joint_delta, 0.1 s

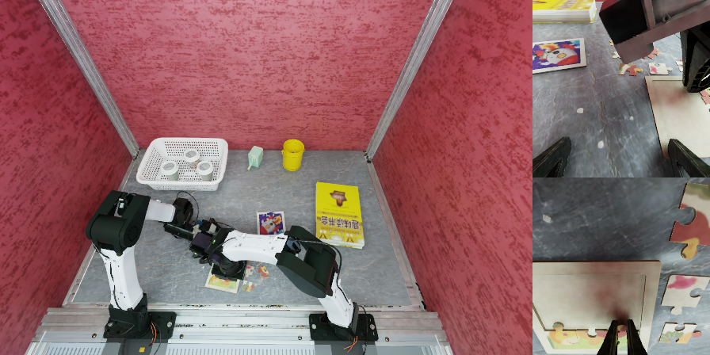R joints 67 117 83 -56 0 78, 145 42 18, -1 -1 -100, -18 -98 1, 7. L joints -10 117 54 -31 67 95, 258 104 15, -19 -90 -40, -98 21 1, 93. Camera -118 -66 866, 63 0 -78, 1 -100 1

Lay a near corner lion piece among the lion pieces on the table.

R500482512473498500493 L499501492521472503501
